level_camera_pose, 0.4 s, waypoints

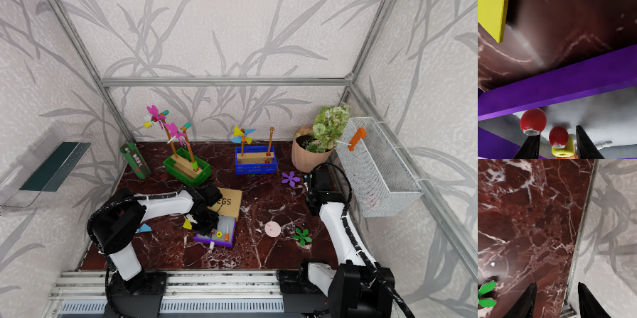R 332 733 386, 43 82 38, 82 -53 21, 42. L -116 851 319, 22 97 -14, 50 1 86, 33. Camera 878, 0 76 65, 100 0 0
R583683346543582538582447521042 L471713330522597486550501586033

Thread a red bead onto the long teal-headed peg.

R572696333514598513590482541044
